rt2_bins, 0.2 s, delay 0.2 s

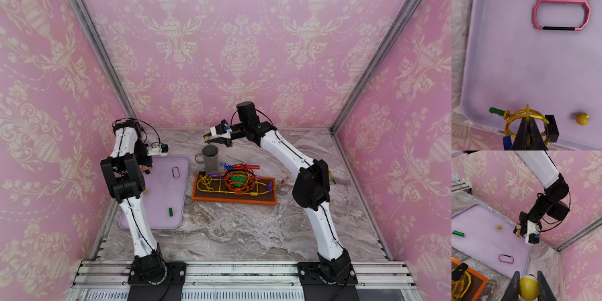R 421 130 283, -9 97 -25, 83 21 52, 19. L 442 427 79, 3 -6 -100, -94 -34 -1, 4. Camera -120 58 882, 63 0 -78, 0 -100 0

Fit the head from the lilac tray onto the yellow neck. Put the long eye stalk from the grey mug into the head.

0 128 128 128 128 128 128 255 125 117 141 138 102 121 255
